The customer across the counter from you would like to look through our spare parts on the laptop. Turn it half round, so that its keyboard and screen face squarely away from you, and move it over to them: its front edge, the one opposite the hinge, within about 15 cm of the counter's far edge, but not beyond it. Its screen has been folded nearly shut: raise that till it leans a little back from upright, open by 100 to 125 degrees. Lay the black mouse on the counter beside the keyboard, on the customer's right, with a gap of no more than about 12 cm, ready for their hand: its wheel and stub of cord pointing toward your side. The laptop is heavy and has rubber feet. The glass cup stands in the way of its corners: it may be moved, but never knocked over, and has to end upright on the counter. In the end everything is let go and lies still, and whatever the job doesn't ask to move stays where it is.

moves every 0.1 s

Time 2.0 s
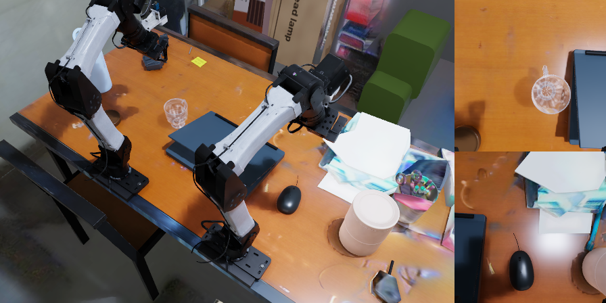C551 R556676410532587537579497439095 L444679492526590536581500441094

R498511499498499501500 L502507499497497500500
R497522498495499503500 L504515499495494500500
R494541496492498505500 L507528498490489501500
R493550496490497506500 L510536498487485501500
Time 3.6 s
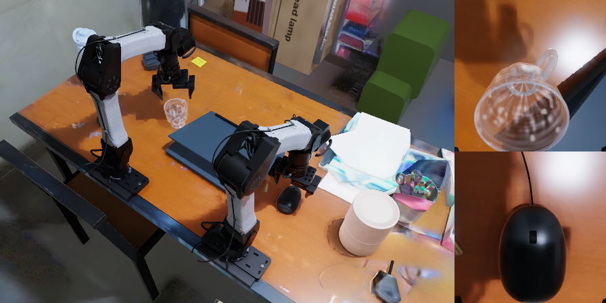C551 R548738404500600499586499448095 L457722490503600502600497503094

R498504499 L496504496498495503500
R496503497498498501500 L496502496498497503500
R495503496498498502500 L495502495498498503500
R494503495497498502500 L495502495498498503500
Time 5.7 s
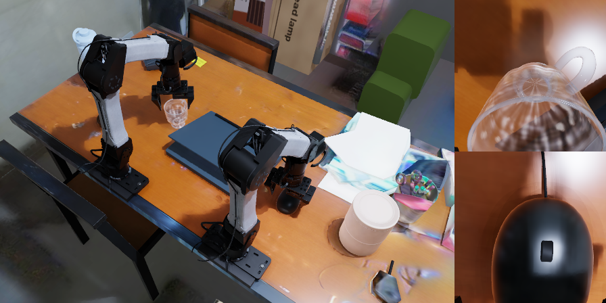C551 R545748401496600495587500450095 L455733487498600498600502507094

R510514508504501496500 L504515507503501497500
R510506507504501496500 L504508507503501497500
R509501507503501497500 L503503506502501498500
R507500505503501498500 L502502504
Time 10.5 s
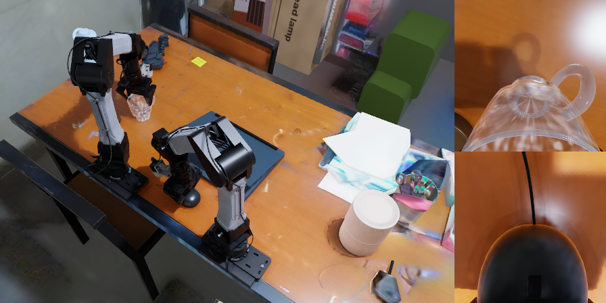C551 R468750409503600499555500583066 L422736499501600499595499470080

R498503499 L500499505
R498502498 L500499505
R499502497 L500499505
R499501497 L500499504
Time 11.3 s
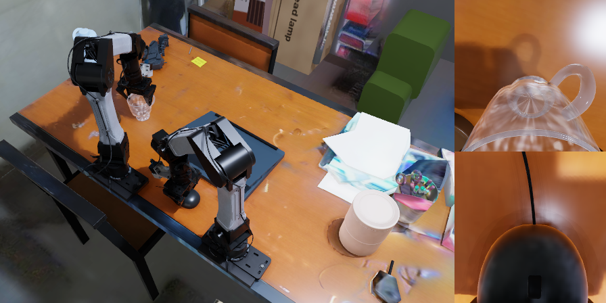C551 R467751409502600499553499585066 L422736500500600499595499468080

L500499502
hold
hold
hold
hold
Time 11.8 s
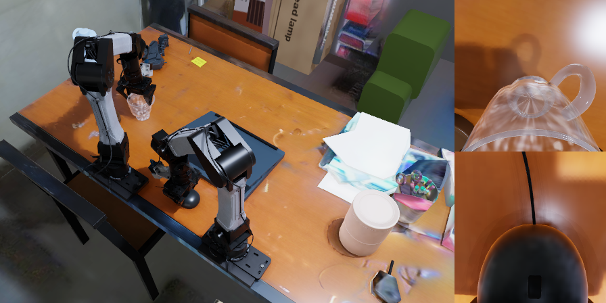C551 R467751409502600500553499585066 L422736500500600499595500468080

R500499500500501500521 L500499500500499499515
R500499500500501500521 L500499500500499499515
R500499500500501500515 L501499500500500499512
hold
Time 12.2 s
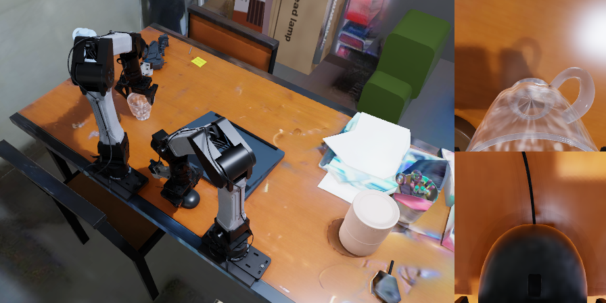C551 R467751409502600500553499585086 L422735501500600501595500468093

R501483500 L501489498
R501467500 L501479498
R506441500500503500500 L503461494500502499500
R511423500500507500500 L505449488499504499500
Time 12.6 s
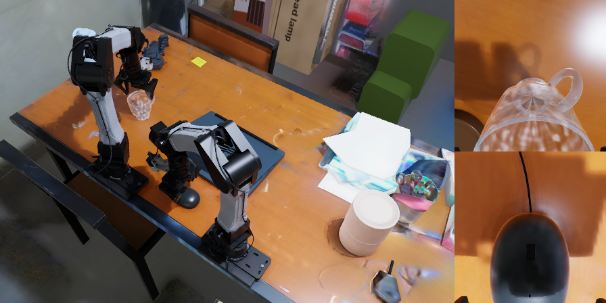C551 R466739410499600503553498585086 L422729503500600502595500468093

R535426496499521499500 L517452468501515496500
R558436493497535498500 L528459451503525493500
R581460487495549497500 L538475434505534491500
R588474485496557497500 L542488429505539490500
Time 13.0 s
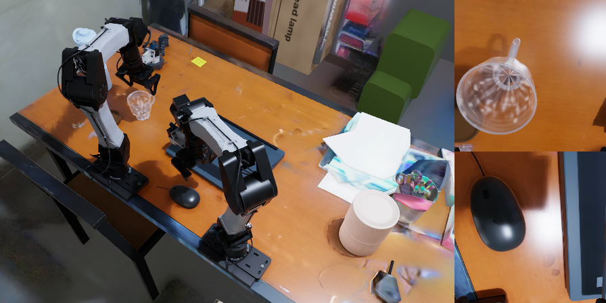C551 R483719411497600508580498560086 L430716491507599511584500446093

R588484480498559498500 L543497431507540491500
R587490475500559497500 L544498436509540491500
R585496467501556496500 L544500439512540492500
R582497464503554496500 L544500442514540492500
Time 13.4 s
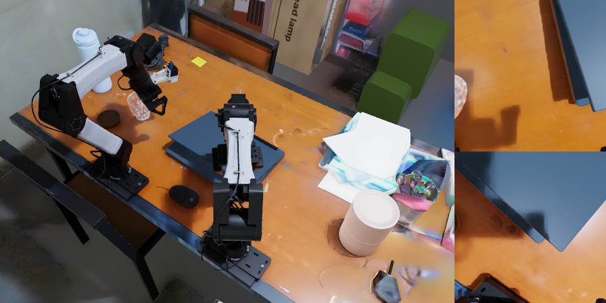C551 R510715403503599512600497498086 L443714470520597515552502415093

R578499462505549495500 L545503446518540492500
R574499462506545495500 L545505451521539492500
R559500470505533496500 L546508455525538492500
R546501480504523497500 L547509460528535492500
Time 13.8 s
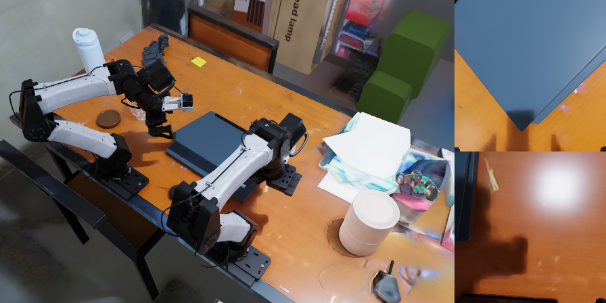C551 R532714389515598513584495445086 L457716449537591518501519402093

R525501495504508498500 L550510465532534491500
R514501502503501499500 L552510468535532489500
R507501504 L552509473537529489500
R505501504 L552507475537527488500
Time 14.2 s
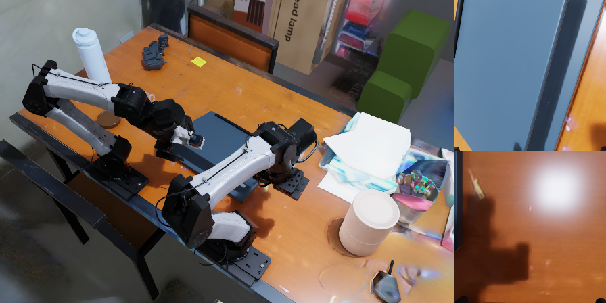C551 R536714388516598515581496442086 L470722434551582526462548421093

R505501503 L545501483532521488500
R505501503 L538497488527516489500
R505501502 L525492496517508490500
R503501501 L516492501510503491500
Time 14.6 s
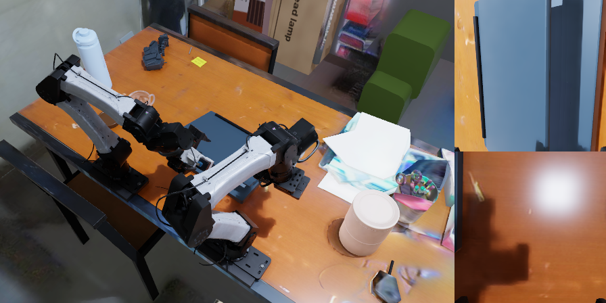C551 R537714389517597516582496442086 L480723429561572534453567443093

L507495503505500494500
L503498503503500496500
L501500503502500497500
L500501502502500497500
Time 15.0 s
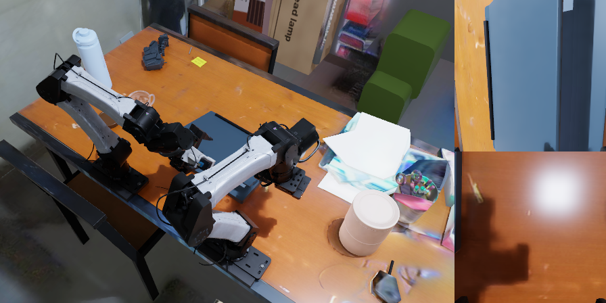C551 R537714389517597516582496442086 L482722430563569536454570445093

hold
L501498501
L501497500
hold
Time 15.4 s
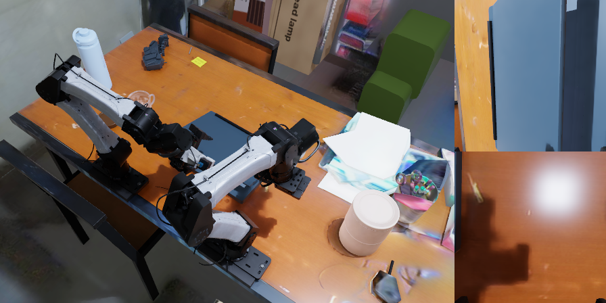C551 R537714389517597516582496442086 L482722430564567537456572446093

hold
hold
hold
hold
L503509501499500501466
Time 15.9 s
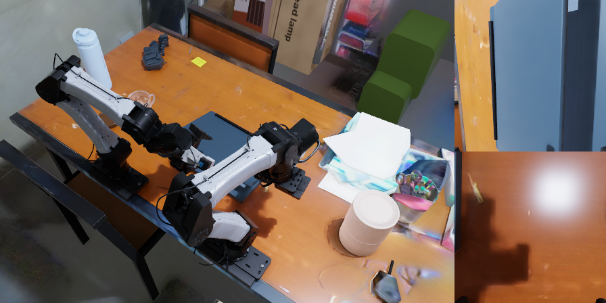C551 R537714389517597516582496442086 L482722430565567537456572446086

L507517502499500501466
L513526504499500501482
L518530506
L525528508
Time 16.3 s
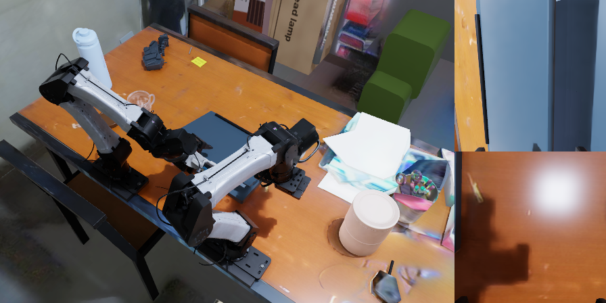C551 R537714389517597516582496442086 L484731433562568539455571446060

L530523508498502498500
L531517507497502496500
L529513505497503496500
L526507505497503496500
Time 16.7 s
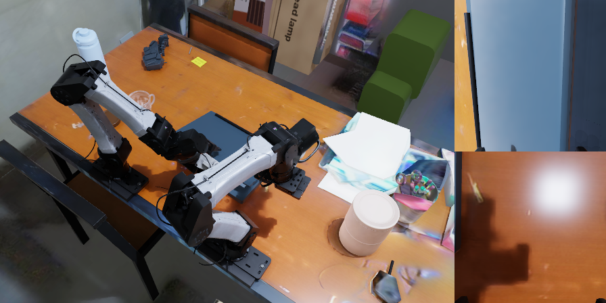C551 R537714389517597516582496442086 L491737437562568540456571446060

L525502507497503497500
L521494505498503497500
L519486502498502496500
L520478499498502494500
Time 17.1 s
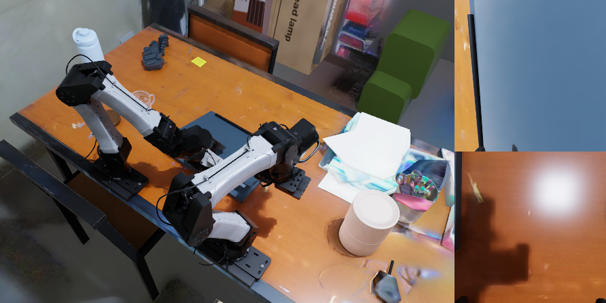C551 R537714389517597516582496442086 L494737439563567539456572446060

L520475500497501493500
L517474502497501494500
L519469503498500492500
L521462505499499490500
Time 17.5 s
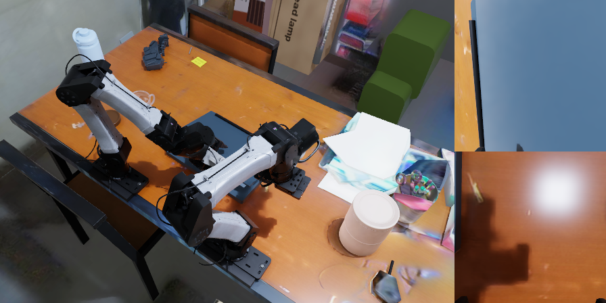C551 R537714389517597516582496442086 L495737439562569537454570445060

L524456507500498487500
L526452508500497486500
L528449509500497484500
L529446511500497484500
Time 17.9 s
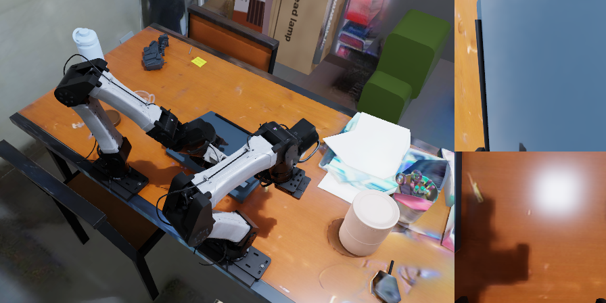C551 R537714389516597516582496442086 L495734439561570537454569445060

L530443512500497483500
L531440514501497483500
L532438515501497483500
L533437517501497483500
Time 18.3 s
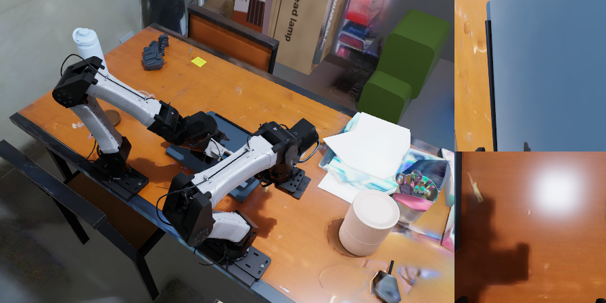C551 R537714389516597516582496442086 L497730441560571536453568443060

L533437518501497483500
L534437520501497482500
L535438521502497482500
L537440523502497482500
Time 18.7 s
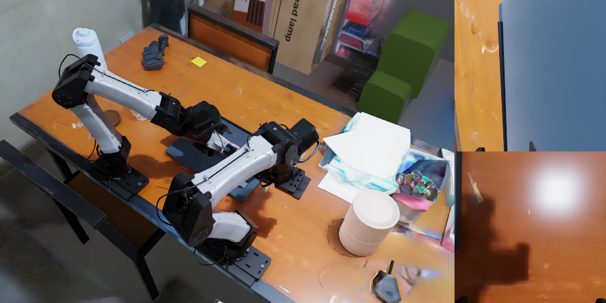C551 R537714389516597516582496442086 L498724443560573534452566442060

L538441525503496482500
L538446524503496482500
L536452522503496483500
L534457520502496484500
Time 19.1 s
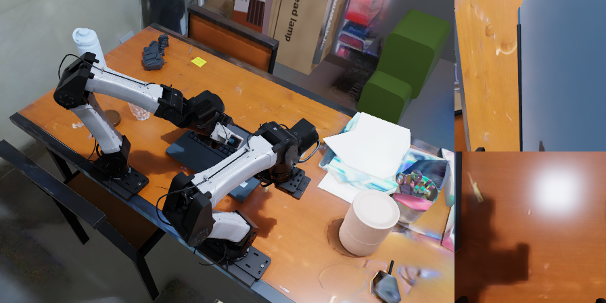C551 R537714389516597516582496442086 L502719446561572534453567443060

L533458520502496484500
L532460519502496484500
L530462517502496484500
L528463515502496484500
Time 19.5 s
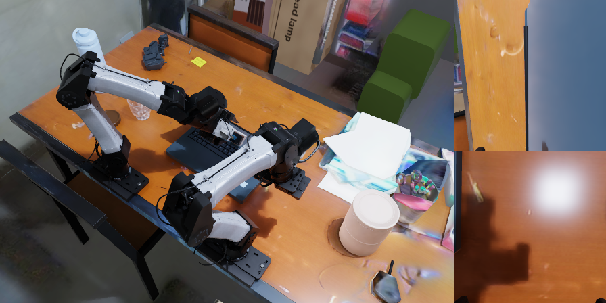C551 R537714389516597516582496442086 L503718448561572534453567443060

L526464514502495484500
L526464514502495484500
L526465514502495484500
L526464514502495484500
L526464514502495484500
L526464514502495484500
L527463516501495485460
L527461518500495486460
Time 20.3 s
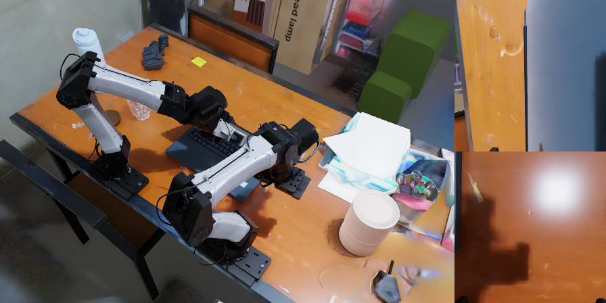C551 R537714389516597516582496442086 L504717448561572534452567443032

L529459521498496488460
L529459522497496489477
L531455524497496488490
L530455523498497489493
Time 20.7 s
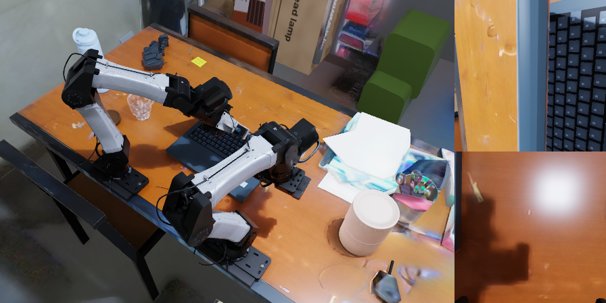C551 R537714389516597516582496442086 L505715450557576529450561438007

L531451523498497487493
L532447523499497486493
L534443523499498484493
L535438523499498483493
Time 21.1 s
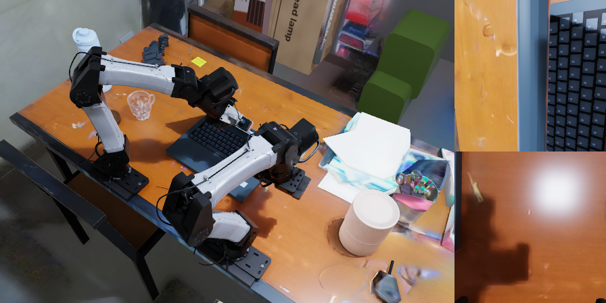C551 R537714389516597516582496442086 L507713452553581524447554434007

L536434523499499482493
L534436521501499481493
L535432520502499479493
L533433518504499478493
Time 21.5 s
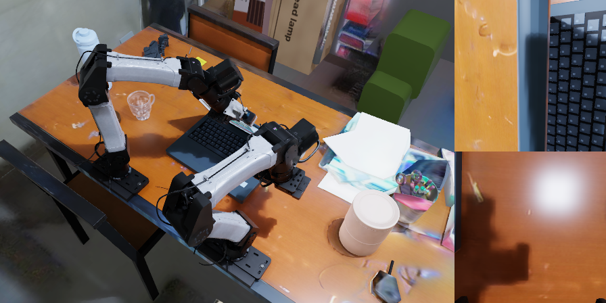C551 R537714389516597516582496442086 L509711454550585520445548432007

L532434517504499477493
L531435515505498476493
L531436515506498476493
L531436515506498476493
L531436515506498476493
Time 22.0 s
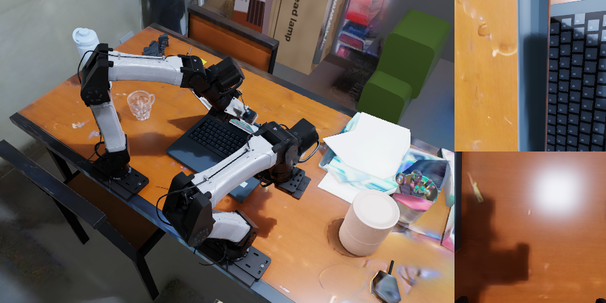C551 R537714389516597516582496442086 L509711455549585519445547431007

L533430516505499476493
L533431514505499476493
L533436511506500477493
L537436509505502476493
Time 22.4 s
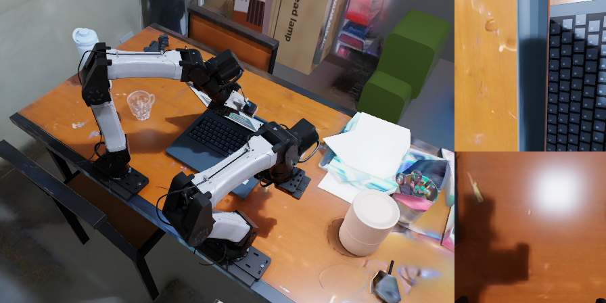C551 R537714389516597516582496442086 L509707457549585519447546429007

L537438507505503476493
L538432505506503474493
L537434504507503473493
L537435504507503473493
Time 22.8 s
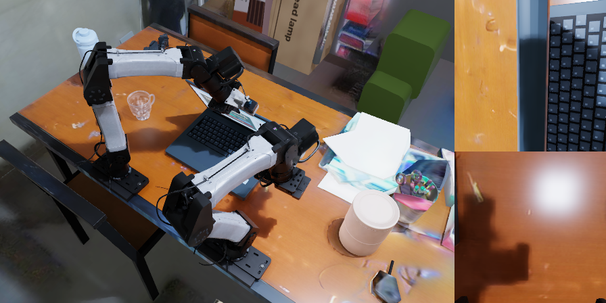C551 R537714389516597516582496442086 L509706458548586518447545428007

L537436504507503473493
L537436504507503473493
L538436503507503473493
L537436503507503473493
L538431502508503471493
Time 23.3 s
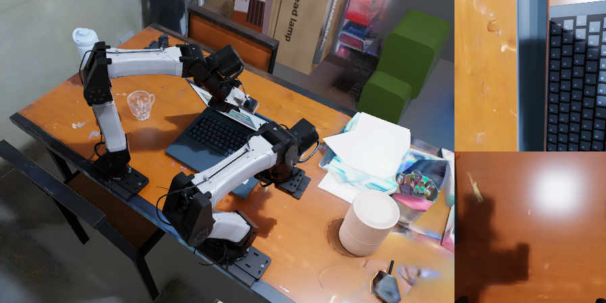C551 R537714389516597516582496442086 L509704458548586518447545428007

L538435503508503471493
L537439505508503471493
L538441505508502471493
L538442505508502471493
L538442505508502471493
L538442505508502471493
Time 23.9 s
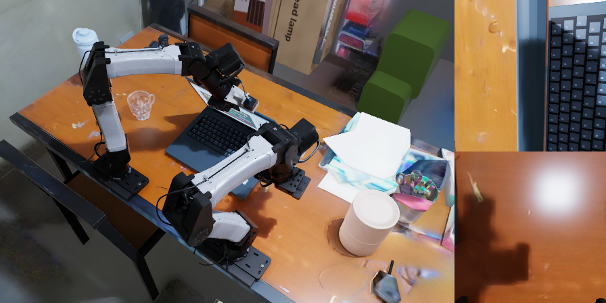C551 R537714389516597516582496442086 L508703457549586518447545428007

L538443506508502472493
L538446507507502472493
L540451509507501473493
L541457510507501474493
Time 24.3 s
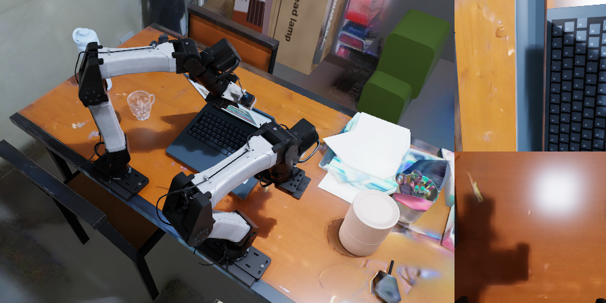C551 R537714389516597516582496442086 L508698456552584518447548430007

L541462510506500476493
L541465510506500477493
L540465510506500477493
L540466510506500477493
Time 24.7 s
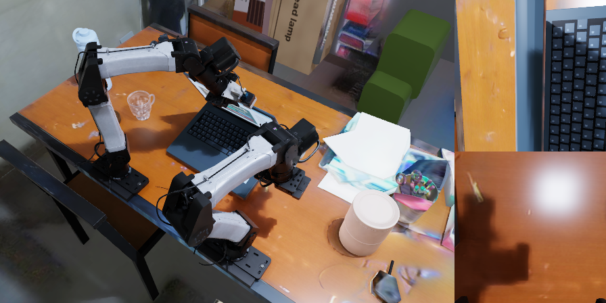C551 R537714389516597516582496442086 L508697456553583518448548430007

L540466511506500477493
L540467510506500477493
R500500500500500500460 L539468520504496479493
R500500500500500500460 L538469529503493480493
R500500500500500500460 L536471542501487483493
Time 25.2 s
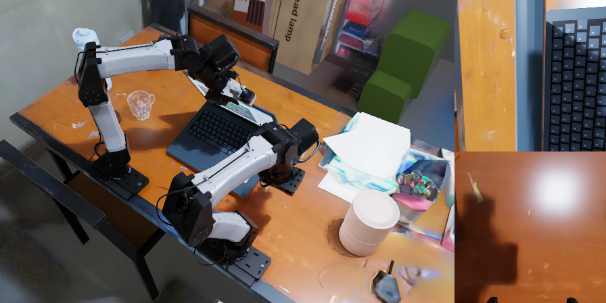C551 R537714389516597516582496442043 L508695457553583518449548429007

R500500500500500500460 L535478554499482486493
R500500500500500500462 L533487563498477489493
R500500500500500500483 L530494565497475492493
L528496549499481491493
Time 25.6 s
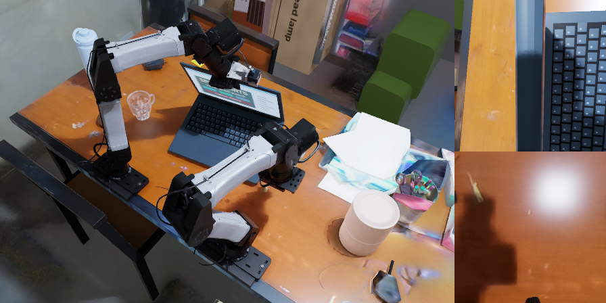C551 R537714389516597516582496442000 L509692471546585523463543418007

L523499545498481493493
L519501545497479494493
R491502506500498499500 L515504547496476496493
R481503512500497498500 L510510551495472498493
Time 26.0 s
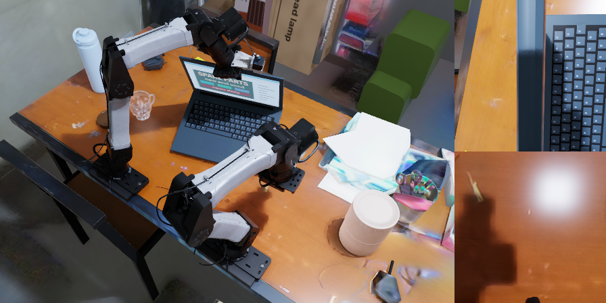C551 R536715390516598515583495444000 L510690479542587525472539412007

R470506518501495498500 L504516551496469500493
R466505520502497497500 L499519547496468501493
R469504519503500496500 L496522541496469502493
R471505521503501496500 L493525537496469503493
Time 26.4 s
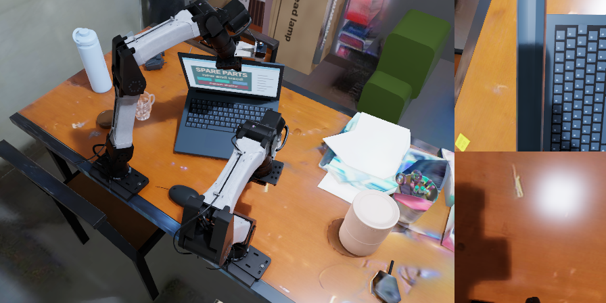C551 R523717396515597517590494456000 L509688487537589528484535408007

R472506522503502496500 L489528536496467504493
R471507525504502496500 L486531535495465505493
R483504519505504496500 L488531531496469505493
R483506521504504497500 L485533530496468506493
